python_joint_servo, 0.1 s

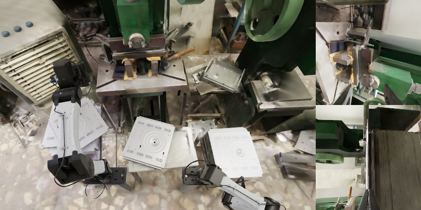R joints -122 183 57 72 -88 34, 18 -540 -195, 83 -55 -3, -3 0 -100, 2. L joints 14 77 82 -29 7 -90, 413 329 361, 91 9 -40, 39 9 92, 47. Camera -136 -17 966, 51 0 -86, 1 -100 0
right.servo_j([-2.129, 3.197, 1.002, 1.248, -1.536, 0.599])
right.gripper.move(0.002)
left.servo_j([0.240, 1.339, 1.428, -0.503, 0.129, -1.578])
left.gripper.move(0.047)

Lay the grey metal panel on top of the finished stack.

right.servo_j([-2.129, 3.199, 0.999, 1.234, -1.535, 0.612])
right.gripper.move(0.000)
